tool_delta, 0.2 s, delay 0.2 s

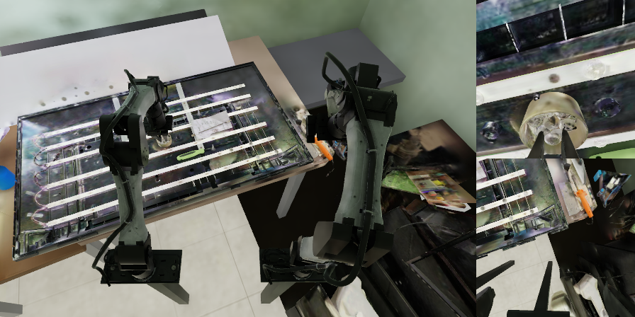R 246 584 448, 0 90 43, 100 -1 3, 92. L -257 848 619, 3 100 -2, 100 -3 9, 14. Camera 881, 2 85 53, 100 -2 0

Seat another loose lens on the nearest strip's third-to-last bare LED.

R500500500 L493524448499509513497
